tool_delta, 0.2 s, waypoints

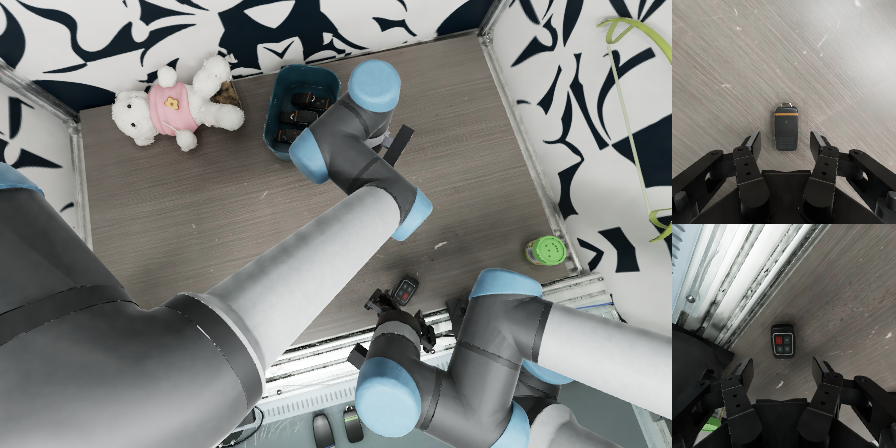R 137 654 -35, 28 90 32, -81 4 58, 62. L 59 689 289, 1 100 0, -51 0 -86, 53. Camera 744, 0 98 20, 100 0 0

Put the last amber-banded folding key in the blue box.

R500500500500500500499 L500501531500500500501
